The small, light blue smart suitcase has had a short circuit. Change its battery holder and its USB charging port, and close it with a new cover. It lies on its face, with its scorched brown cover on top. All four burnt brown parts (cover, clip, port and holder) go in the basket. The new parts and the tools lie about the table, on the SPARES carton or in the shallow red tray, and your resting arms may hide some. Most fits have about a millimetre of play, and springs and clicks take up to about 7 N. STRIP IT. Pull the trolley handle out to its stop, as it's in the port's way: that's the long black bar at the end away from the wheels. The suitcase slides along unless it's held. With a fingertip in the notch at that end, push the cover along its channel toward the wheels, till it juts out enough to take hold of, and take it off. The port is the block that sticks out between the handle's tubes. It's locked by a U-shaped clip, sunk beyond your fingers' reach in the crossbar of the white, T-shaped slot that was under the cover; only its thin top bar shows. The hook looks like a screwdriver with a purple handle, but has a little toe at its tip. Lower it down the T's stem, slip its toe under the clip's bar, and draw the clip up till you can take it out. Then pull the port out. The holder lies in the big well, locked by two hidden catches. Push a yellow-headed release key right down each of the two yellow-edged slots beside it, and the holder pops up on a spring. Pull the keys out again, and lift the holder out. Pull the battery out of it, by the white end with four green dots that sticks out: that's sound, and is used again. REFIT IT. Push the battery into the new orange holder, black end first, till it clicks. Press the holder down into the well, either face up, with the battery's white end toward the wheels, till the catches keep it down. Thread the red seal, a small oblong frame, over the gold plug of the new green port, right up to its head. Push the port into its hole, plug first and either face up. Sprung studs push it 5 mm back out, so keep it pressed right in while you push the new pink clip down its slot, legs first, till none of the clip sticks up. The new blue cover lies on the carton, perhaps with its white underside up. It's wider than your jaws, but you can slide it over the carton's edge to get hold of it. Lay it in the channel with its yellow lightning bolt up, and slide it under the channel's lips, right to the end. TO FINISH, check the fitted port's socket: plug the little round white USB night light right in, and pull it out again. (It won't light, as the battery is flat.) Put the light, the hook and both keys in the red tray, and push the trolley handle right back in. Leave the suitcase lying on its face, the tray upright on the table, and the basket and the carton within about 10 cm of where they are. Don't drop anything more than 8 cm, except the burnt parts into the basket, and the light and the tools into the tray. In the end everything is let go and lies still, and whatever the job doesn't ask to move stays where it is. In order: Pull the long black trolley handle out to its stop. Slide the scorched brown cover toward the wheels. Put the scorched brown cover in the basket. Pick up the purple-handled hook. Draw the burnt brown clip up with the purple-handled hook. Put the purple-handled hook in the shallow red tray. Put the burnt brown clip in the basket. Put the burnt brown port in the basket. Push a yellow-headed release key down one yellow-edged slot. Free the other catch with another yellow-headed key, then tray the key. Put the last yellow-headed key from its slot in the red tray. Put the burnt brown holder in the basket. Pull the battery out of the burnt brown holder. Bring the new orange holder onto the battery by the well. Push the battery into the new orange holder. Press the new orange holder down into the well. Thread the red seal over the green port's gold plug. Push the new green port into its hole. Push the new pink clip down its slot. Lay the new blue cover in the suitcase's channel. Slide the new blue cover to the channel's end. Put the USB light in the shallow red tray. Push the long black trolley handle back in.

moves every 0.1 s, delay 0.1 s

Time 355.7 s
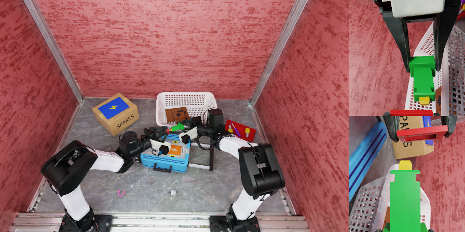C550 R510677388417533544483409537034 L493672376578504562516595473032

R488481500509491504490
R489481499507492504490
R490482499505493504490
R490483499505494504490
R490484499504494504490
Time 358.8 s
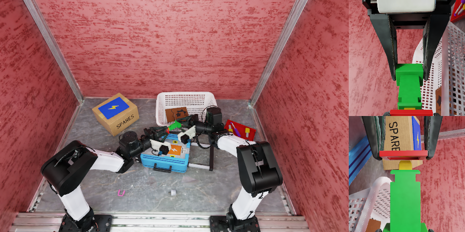C550 R505673387412527539484406528034 L493672376578504562516595474032

R493500495
R493499496500498500490
R493499496
R493499496500498500490
R495499497
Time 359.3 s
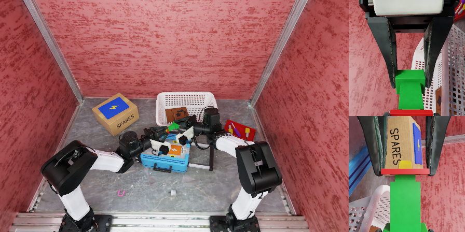C550 R503673385411527537483406528034 L493672376578504562516595474032

R497499498
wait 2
R495499496
R490498492500501500490
R488498490
R488498489
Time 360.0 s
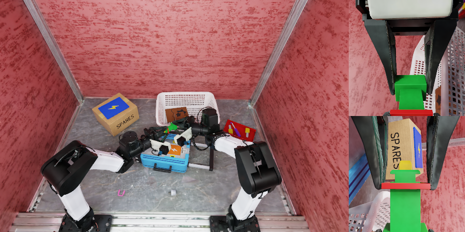C550 R500674383411527536482406528034 L493673377578505562516595473032

R491495491499502500490 L501498499
R495495493 L501497499
R496495494 L501497499
R495495493 L502497499
R493495492500502500490 L501497499
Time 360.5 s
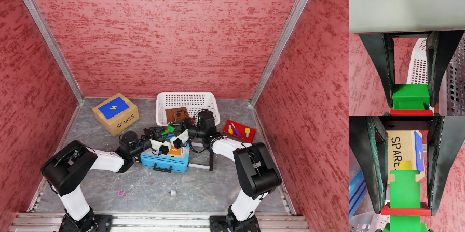C550 R497674381411528537483406529034 L493673377578505563516595473032

R494495493 L501497499
R497495495 L501497499
R500496497 L501498499
R501497497
R501497497
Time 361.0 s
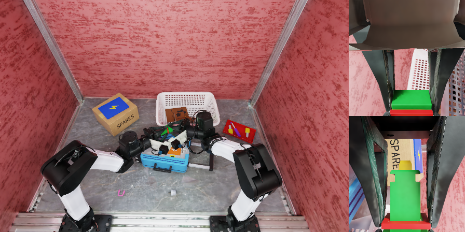C550 R495674380411527537483406528034 L493673377578504563516595473032

R501498497
R501499497
R500500497
R500501498 L500503500
R500501498 L500503500
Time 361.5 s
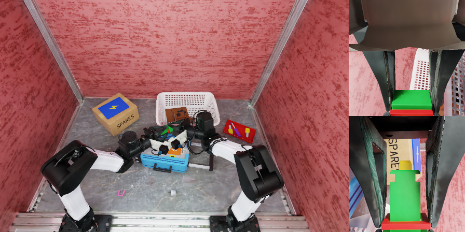C550 R496673380412527539483406528034 L493672377578503562517595474032

R500501498 L499503500
R500501498 L499503501
R500502499 L499503501
R499501499 L499503501
L499503501
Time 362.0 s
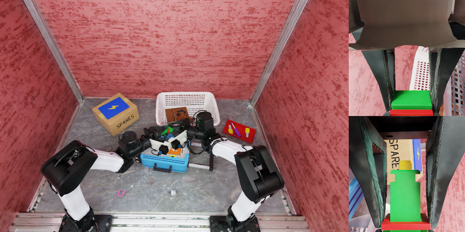C550 R496673380412527539483406529034 L493672377579503562517595474032

L499502501
L499502500
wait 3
L500501500
hold
L500500500
hold
L500500500500500500518
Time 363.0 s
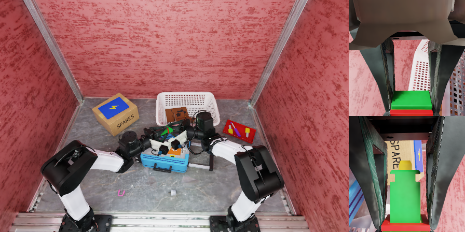C550 R496673380412528538483406529034 L493672377579503562517595474032

L500500500500500500518
L500500500500500500513
hold
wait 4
R506499505 L494500495
R511499509 L487500491
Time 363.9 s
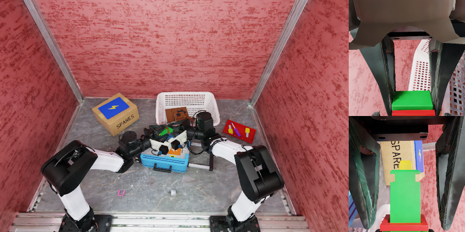C550 R496673379412528538483406530034 L493672377579503562516595474049

R516500513 L482499486
R520500518 L480494482
R519500514498503499490 L486491488502501498500
R517500507495505498490 L492492493502502498500
R516502500491507496490 L498494496502502499500
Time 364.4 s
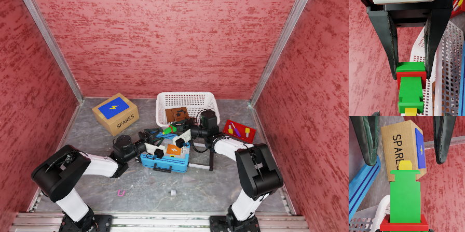C550 R501675382412529537483407534034 L488673372577504563516595473049

R518502497489508496490 L499496496
R522500497488511495490 L499497496
R525501497487513494490 L499497496
R528506496483515493490 L499496497
R530510494481516492490 L500496498
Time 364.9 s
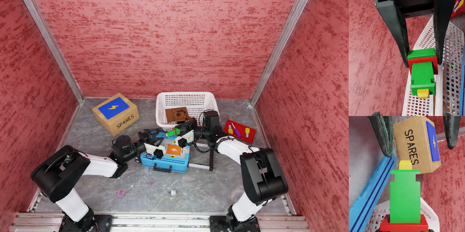C550 R506677379416539537482415549034 L487673372578504562516595473049

R532512493479516492490 L500497499
R533512492478517492490
R533510492478517491490
R532508492478517491490
R532506492479516491490
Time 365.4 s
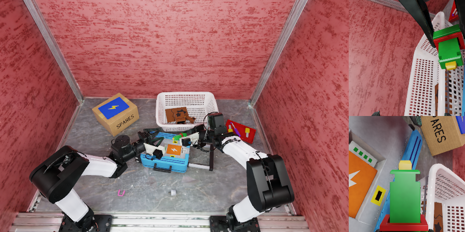C550 R515683374426556536485433573034 L488672371579503562516595474049

R533508490479516491490
R534509489478516491490
R533509488478516491490
R533509487478516491490
R532511486477516490490
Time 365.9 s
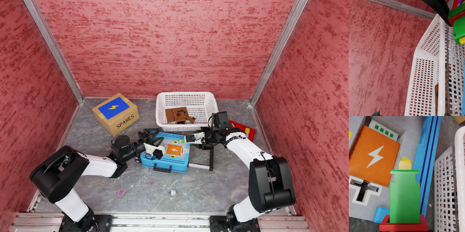C550 R525687371436571531494456589034 L488672371579503562516595474049

R532514485477515490490
R532517485476515490490
R530519485477514491490
R528519485478513491490
R525518487480512492490
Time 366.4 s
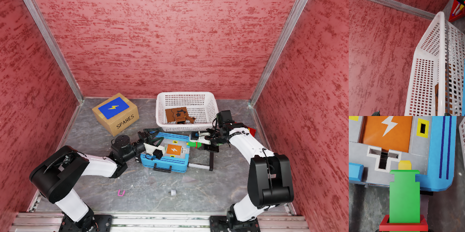C550 R534692366447582520506480598034 L488672371579503562516595474049

R523518488482511492490
R517520491486508493490
R512520493490506494490
R509519495493504495490
R507518496494504496490
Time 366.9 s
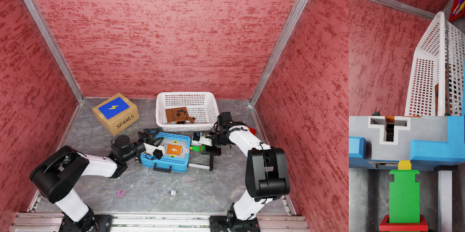C550 R537698364452587512514494599034 L488672371579503562516595474049

R507516496495503496490
R506515497497502496490
R506514498498502496490
R505514497498502497490
R504515498498501497490
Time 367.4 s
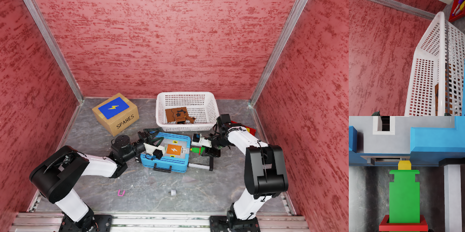C550 R538702364452587512516496599034 L488672371579503562516595474049

R503513498498501497490
R503510498498500497490
R504508497498500496490
R504508496497500496490
R504508496497500496490
R504508496497500496490
R505508497498501497490
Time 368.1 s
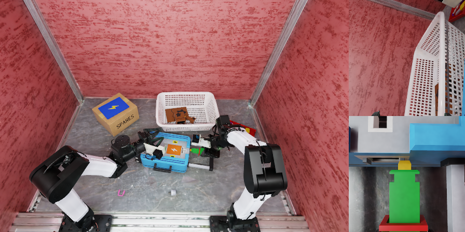C550 R537703364452587512516496599034 L488672371579503562516595474049

R505508497498501497490
R505507496498501497490
R505507496498501497490
R504505497
R503503498499500499490
R501501499500500500490
R500500500501500500490
R504499499
R509498499
R512497498
R515497498
R513501496499500498490
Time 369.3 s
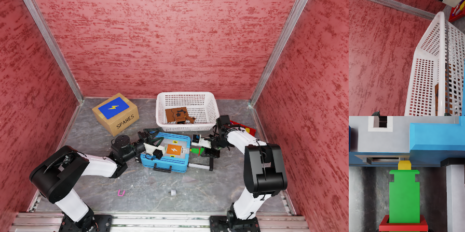C550 R538704364452587512516495599034 L488672371579503562516595474049

R508503495498500498490
R502505493497499498490
R501503494
R499501495
R497500496
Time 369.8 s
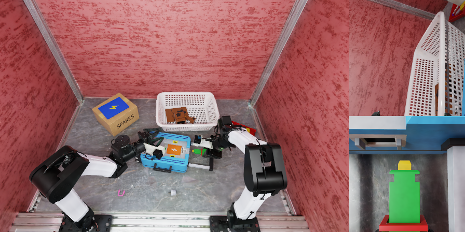C550 R540705364455589511516496599034 L488672371579503562516595474049

R495500496
R493499497
R495498498
R497496500
R498496501
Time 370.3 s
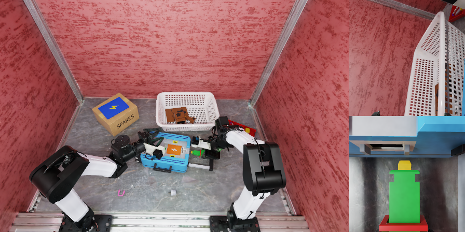C550 R539706363457590509516498599034 L488672371579503562516595474049

R499495501
R498495501
R498494501
R498494500
R498494500
R498495500
R498495500
R498495500
R499495500
R499496500
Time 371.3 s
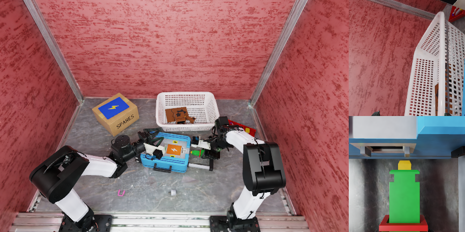C550 R538706363455589509516498599034 L488672371579503562516595474049

R500498500
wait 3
R500500498
R500500496
R500500496
R500500496
R500501497
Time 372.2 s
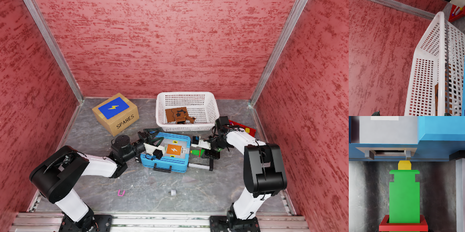C550 R538705363455589510516497599034 L488672371579503562516595474049

R501501498
R501501498
R501501498
R500501498
hold
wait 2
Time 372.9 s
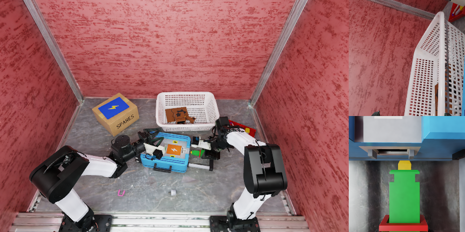C550 R538705362455589510516497599034 L488672371579503562516595474049

hold
R498500499
R496500498
R494500497499500500490
R492500498
R491501498499500500490
R491501498
R491501498499499500490
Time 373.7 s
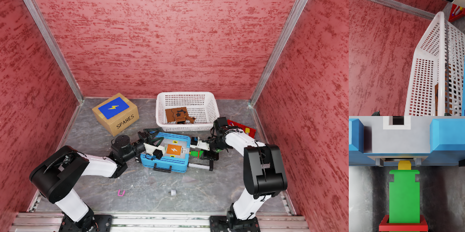C550 R536705361455589508516499599034 L488672371579503562516595474049

R491500499
R494500500
R496500501
R498500502
R498500502
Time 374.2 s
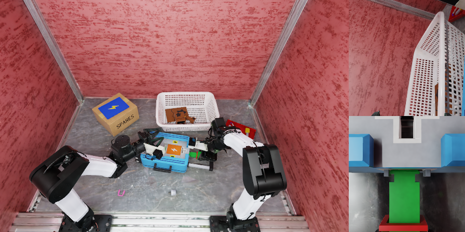C550 R534705360454589507516500599034 L488672371579503562516595474049

R498500502
R498500502
R498500502
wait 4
R496500502
R493500502500500500490
R490499503
R487499504
R485500503499500500490
R485500503
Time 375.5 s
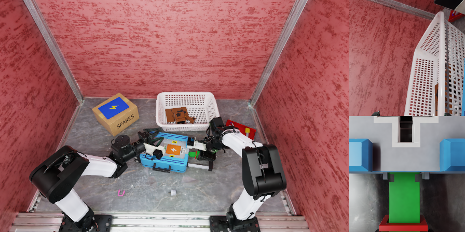C550 R532705360457590508516500599034 L488672371579503562516595474049

R487501503
R490502504
R491501503
R492501503
R495501503
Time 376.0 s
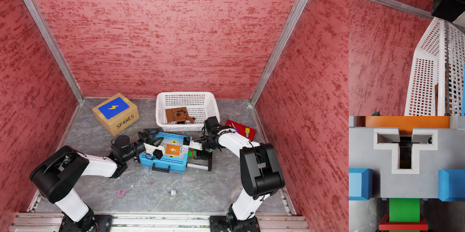C550 R528705361457590508516499599034 L488672371579503562516595474049

R497501503
R498501503
R498501503
R498501503
R499501502
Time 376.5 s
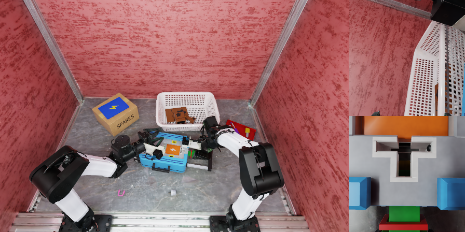C550 R527705361456589507516500599034 L488672371579503562516595474049

hold
hold
hold
R502500501
hold
R501500500500501500514 L486500495498498500500
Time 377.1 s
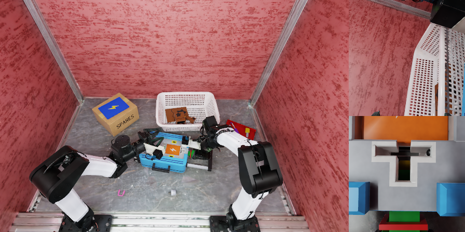C550 R527705361455589507515500599034 L488672371579503562516595474049

R500500500500501500514 L471499490496495500500
R500500500500501500511 L473498491496495499500
R503494500 L471496490496495499500
R507488499 L469500490494495499500
R509483498 L460504487492493500500
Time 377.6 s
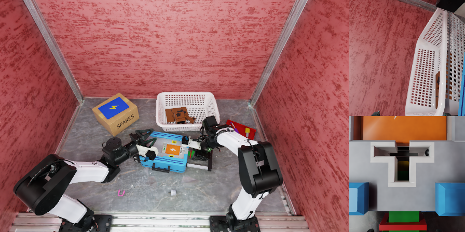C550 R527704362455589507517501599046 L476671368574505567519594473049

R508485496 L473502490493495500500
R506480489502501500500 L475504489493496500500
R504476484504502501500 L471508488491496500500
R505472480505504502500 L461510485490494501500
R505482481503503501500 L474507488492497500500
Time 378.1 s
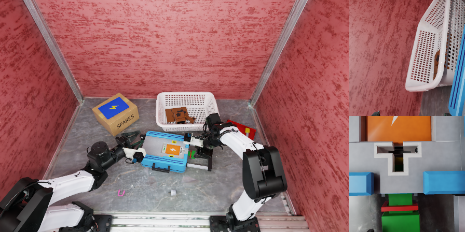C550 R529696361454588513519496598046 L461668364566507575523593471049

R504483474502506502500 L476509487491498500500
R502481469502509504500 L474514487489498501500
R502474462505512505500 L464513484488495501500
R500477473505510505500 L476510486490497500500
R494481473504510506505 L477514485489498500500
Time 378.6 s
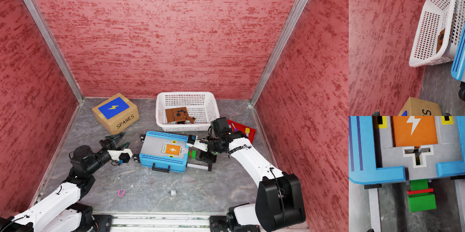C550 R529685351450583525529489595046 L447665360559509580526592471049

R490488472502511507506 L473519484486498501500
R486487467503513508500 L463518483486496501500
R491488479503511506500 L477512485490499500500
R489488484502513506500 L483512485489501500500
R484493484499515506500 L482509485489502500500
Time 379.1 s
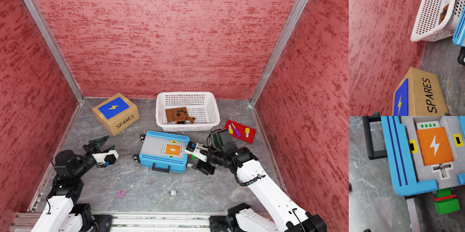C550 R524678340445577532539490592052 L434668356552517584529589464049

R478492476499516508500 L473504484491499500500
R486493485500514506500 L483498488495501500500
R487492490498517505500 L494498488496504500500
R484494491496519504500 L497499489495505499500
R475492483495518505500 L491498490496503499500
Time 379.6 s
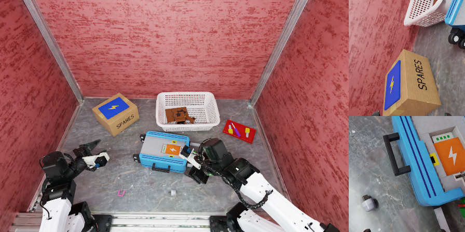C550 R514676329443575532547499588052 L424669352547523585531586459049

R482489491498517505500 L492496492498502500500
R482485495498519506500 L501497494498504500500
R478483495498520506500 L507497496499505500500
R471482488497520506500 L506495498500505500500
R478485493498517506500 L505495499500504500500
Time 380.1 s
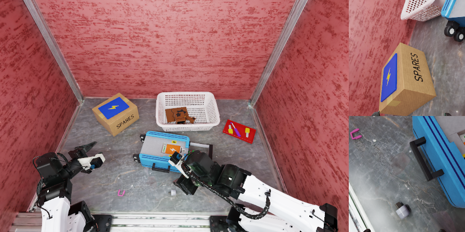C550 R502674318443577530555509583052 L421670351546526585532585457049

R480486496498519505500 L505494499501504500500
R479487495497520505500 L503495499
R471485487497519505500 L502498499
R479487492498517505500
R480487494498518504500
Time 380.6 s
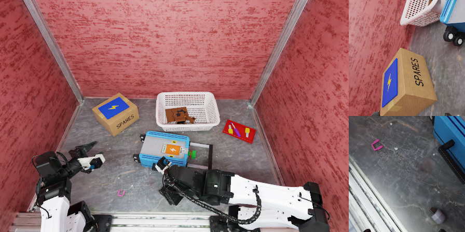C550 R491671309445578530565517574052 L422668350549525584530585457049

R478487492498519503500
R471486487497519503500
R478489490499515503500
R480491494499518503500
R478492494498519502500
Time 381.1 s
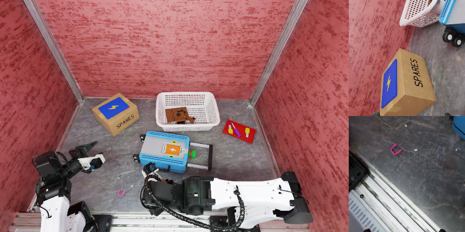C550 R480668302449580531575524562052 L422669350549525583530585457049

R469492489497519502500
R477494494499516502500
R478499498499518502500
R475502500499520501500
R470503500499520501500
